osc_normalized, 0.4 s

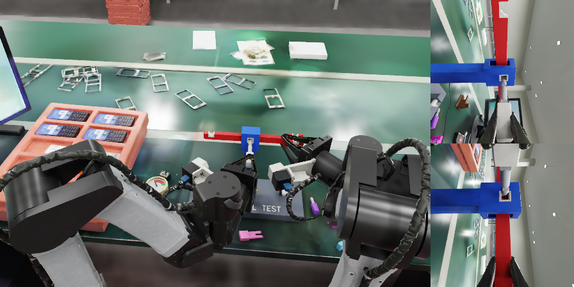R 380 -135 206, 70 71 0, 0 0 100, 16. L 304 -57 209, 97 -26 0, 0 -1 100, 15. Camera -262 -45 730, 76 8 -64, 10 -99 0

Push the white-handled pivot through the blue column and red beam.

[-0.009, 0.027, 0.006, -0.005, 0.003, 0.009, 1.00, 0.000, 0.000, 0.000, 0.000, 0.000, 0.000, 1.00]
